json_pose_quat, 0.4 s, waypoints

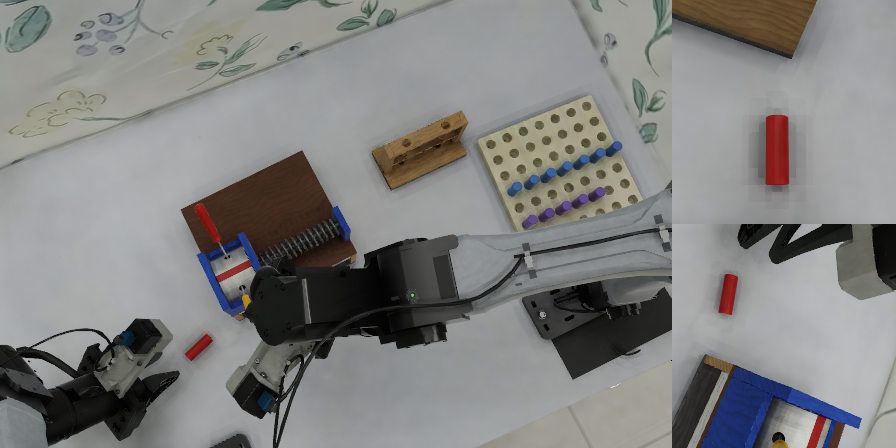R 149 120 177, 32 58 -75, 69 40 60, 6. L 151 265 55, 7 -65 -75, -93 -31 18, 35. Camera 44 70 899, 21 -10 -97, -43 -90 0
{"right": {"position": [0.149, 0.120, 0.177], "rotation": [0.016, 0.416, 0.838, 0.353], "gripper": 0.006}, "left": {"position": [0.151, 0.265, 0.055], "rotation": [0.269, 0.776, -0.523, 0.227], "gripper": 0.035}}

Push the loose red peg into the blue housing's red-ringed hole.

{"right": {"rotation": [0.015, 0.415, 0.839, 0.352], "gripper": 0.000}, "left": {"position": [0.158, 0.236, 0.017], "rotation": [0.267, 0.779, -0.520, 0.226], "gripper": 0.034}}
